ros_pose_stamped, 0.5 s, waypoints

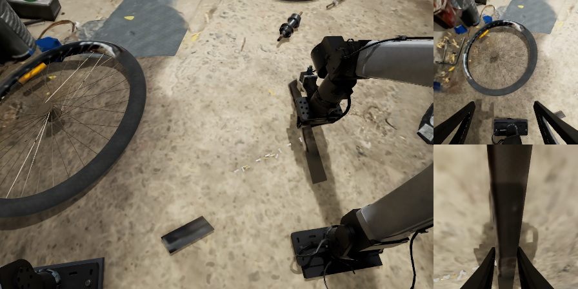R 305 -329 17, -1 -4 -100, -4 -100 4, 36. L 270 354 311, 47 -1 -88, 1 -100 2, 95. Camera 45 -5 546, 39 -11 -91, -14 -99 6
right_pose: {position: {x: 0.3050, y: -0.3289, z: 0.0171}, orientation: {x: 1.000, y: -0.019, z: -0.006, w: 0.021}}
right_gripper: {position: 0.0357}
left_pose: {position: {x: 0.2696, y: 0.3544, z: 0.3108}, orientation: {x: 0.970, y: 0.007, z: 0.242, w: 0.006}}
left_gripper: {position: 0.0946}

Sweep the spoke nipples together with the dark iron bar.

right_pose: {position: {x: 0.2999, y: -0.2512, z: 0.0113}, orientation: {x: 0.995, y: 0.097, z: -0.005, w: 0.004}}
right_gripper: {position: 0.0346}
left_pose: {position: {x: 0.2695, y: 0.3543, z: 0.3108}, orientation: {x: 0.970, y: 0.007, z: 0.242, w: 0.007}}
